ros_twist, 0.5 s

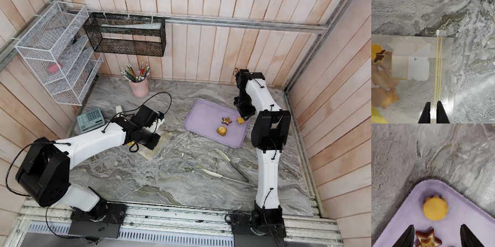R 483 -281 70, 5 -20 -98, -95 -30 1, 53. L 293 134 90, 36 -19 -91, -47 -88 -1, 7. Camera -113 -22 842, 56 2 -83, 7 -100 2

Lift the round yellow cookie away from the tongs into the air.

right_twist: {linear: {x: 0.006, y: 0.003, z: -0.071}, angular: {x: 0.00, y: 0.00, z: 0.00}}
right_gripper: {position: 0.054}
left_twist: {linear: {x: 0.003, y: -0.011, z: -0.070}, angular: {x: -0.01, y: -0.01, z: -0.09}}
left_gripper: {position: 0.006}
